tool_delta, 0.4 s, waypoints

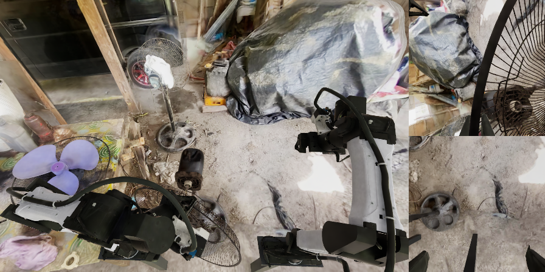R 369 512 389, 1 89 46, 100 2 -5, 92. L -44 488 188, 63 53 56, -35 84 -41, 8. Camera 812, -2 75 66, 100 2 0

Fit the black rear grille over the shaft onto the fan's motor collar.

R500500500 L489490497506495500492
